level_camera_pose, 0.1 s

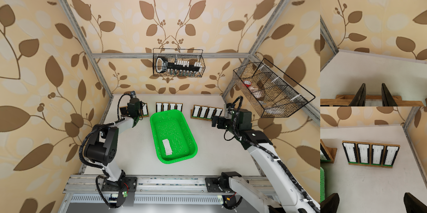R 370 564 362, 7 63 78, 100 -1 -9, 94. L -199 612 567, -21 28 94, 98 2 21, 24. Camera 792, -1 77 63, 100 1 0
R592641340507563578600499491094 L450653392479528594598502521024

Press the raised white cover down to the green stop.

R592641340507563577600499491094 L451661391480532593598502521023
